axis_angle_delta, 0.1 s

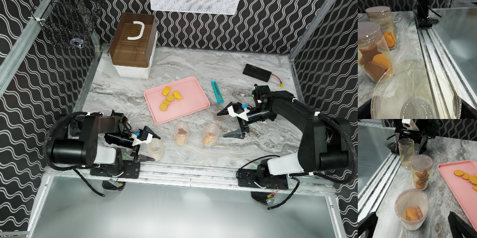R 173 -121 155, -18 89 -41, 98 20 0, 93. L 83 146 72, -10 -93 -35, -99 11 -1, 93. Camera -199 42 856, 48 2 -88, 7 -100 2

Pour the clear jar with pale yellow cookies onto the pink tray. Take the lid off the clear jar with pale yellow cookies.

right position: -0.4 0.0 0.2; rotation: 0.51 0.86 -0.05 1.4; gripper: 9.3
left position: 0.0 0.3 2.6; rotation: 0.99 0.15 0.00 2.5; gripper: 9.3
